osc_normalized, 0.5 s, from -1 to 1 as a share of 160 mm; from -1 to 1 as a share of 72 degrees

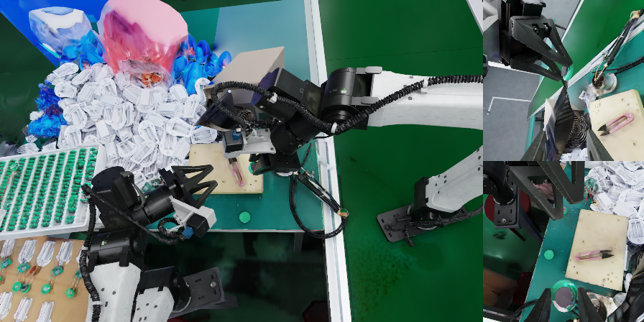R 168 36 216, 9 62 -78, 99 -9 5, 27. L 174 135 217, 29 -93 -24, -37 12 -92, 40. Camera -105 58 755, 48 1 -88, -27 -95 -15

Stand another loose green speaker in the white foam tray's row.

[0.025, 0.043, 0.100, 0.028, -0.010, 0.054, 0.51, -0.073, -0.213, 0.041, -0.021, -0.210, -0.110, 0.15]
